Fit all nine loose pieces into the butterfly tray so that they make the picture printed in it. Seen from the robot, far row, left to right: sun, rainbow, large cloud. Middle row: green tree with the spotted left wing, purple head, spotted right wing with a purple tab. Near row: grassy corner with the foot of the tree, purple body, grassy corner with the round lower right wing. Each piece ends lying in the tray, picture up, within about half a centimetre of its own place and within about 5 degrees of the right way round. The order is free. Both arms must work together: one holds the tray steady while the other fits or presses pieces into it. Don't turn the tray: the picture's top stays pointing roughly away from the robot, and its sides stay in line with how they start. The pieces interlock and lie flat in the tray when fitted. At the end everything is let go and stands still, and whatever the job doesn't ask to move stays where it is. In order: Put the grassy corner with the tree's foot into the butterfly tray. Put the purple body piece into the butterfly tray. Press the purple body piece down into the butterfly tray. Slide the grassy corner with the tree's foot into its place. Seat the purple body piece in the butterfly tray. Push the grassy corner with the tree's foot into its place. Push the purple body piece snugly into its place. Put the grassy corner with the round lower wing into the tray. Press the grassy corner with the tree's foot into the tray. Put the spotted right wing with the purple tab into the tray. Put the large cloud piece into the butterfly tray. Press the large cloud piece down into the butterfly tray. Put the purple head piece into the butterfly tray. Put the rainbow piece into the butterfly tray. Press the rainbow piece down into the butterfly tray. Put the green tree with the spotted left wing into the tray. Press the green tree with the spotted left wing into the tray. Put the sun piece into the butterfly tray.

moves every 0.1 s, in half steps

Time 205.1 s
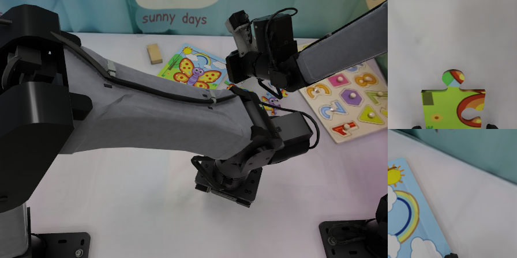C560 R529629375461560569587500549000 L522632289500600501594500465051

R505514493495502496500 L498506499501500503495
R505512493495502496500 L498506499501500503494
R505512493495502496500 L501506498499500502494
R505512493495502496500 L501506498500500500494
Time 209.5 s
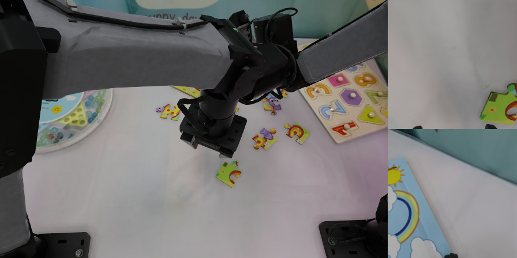C560 R529629375461560569587500549000 L515621308499600500592501462050

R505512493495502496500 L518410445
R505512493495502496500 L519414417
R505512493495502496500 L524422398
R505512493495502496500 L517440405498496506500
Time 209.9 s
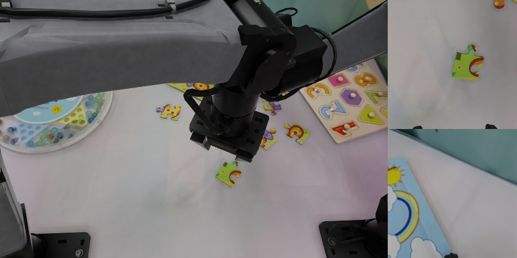C560 R529629375461560569587500549000 L520606297502600501591499459050

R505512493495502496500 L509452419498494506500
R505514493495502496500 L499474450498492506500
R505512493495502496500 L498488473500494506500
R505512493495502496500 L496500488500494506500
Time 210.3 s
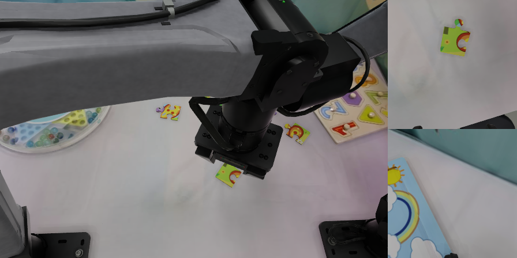C560 R529629375461560569587500549000 L521601290501600501592500461050

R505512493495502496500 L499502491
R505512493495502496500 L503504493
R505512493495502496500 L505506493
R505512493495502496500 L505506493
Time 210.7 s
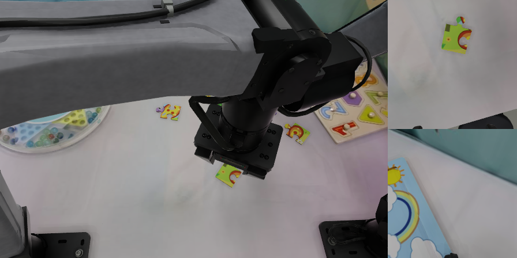C560 R529629375461560569587500549000 L521600290500600500593500463050

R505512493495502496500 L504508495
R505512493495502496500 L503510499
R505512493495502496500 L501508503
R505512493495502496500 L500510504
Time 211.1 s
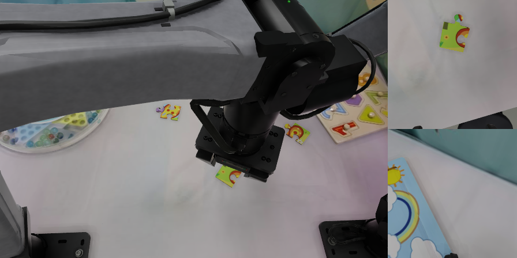C560 R529629375461560569587500549000 L521600289500600500593500463050

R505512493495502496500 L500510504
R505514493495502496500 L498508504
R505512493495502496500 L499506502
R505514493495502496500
